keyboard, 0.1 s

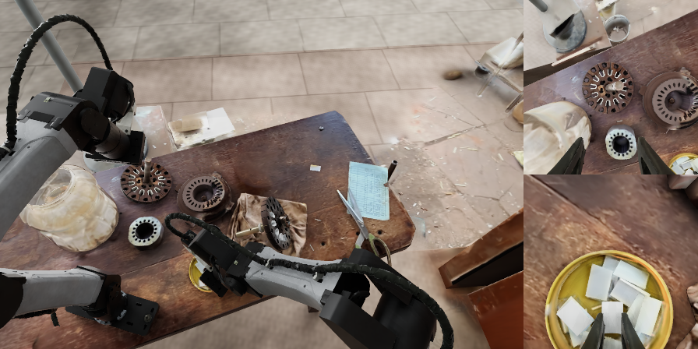R -110 753 227, -37 89 26, 57 0 82, 18. L -293 551 419, -11 90 42, 99 13 -4, 49. Camera 772, 0 83 55, 100 0 0

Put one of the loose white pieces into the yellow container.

R> x3
